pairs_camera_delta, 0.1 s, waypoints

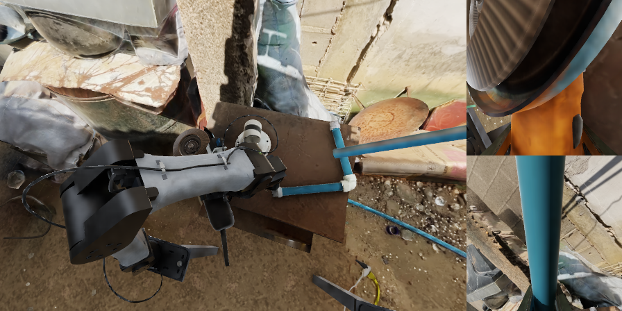R 390 -42 259, -3 -97 25, 77 14 63, 20. L -65 76 601, -48 9 87, 86 -11 49, 64. Camera 615, -13 -39 -91

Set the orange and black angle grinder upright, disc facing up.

R: position x=-1 y=+1 z=-3 rotation rx=+0.5 ry=+0.9 rz=+0.3 grip=-20 | L: position x=+10 y=-31 z=-11 rotation rx=+2.9 ry=-5.5 rz=+6.4 grip=-41
